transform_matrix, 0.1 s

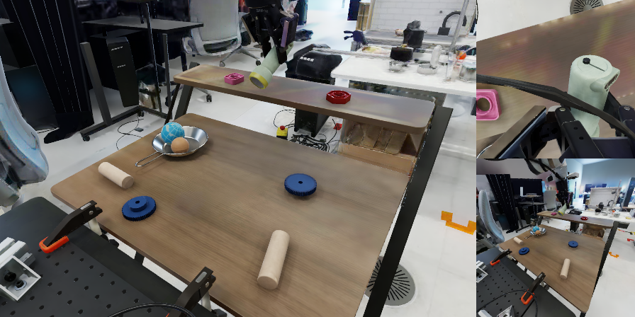R 782 41 211, 23 -10 -97, -22 -97 5, 36. Camera 185 -321 401, 65 53 -55, 61 -79 -4
matrix: 0.948 -0.219 0.232 0.782 -0.200 -0.974 -0.102 0.041 0.249 0.050 -0.967 0.211; gripper: 0.036

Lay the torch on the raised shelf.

matrix: 0.966 -0.166 0.198 0.800 -0.163 -0.986 -0.031 0.048 0.200 -0.002 -0.980 0.180; gripper: 0.000
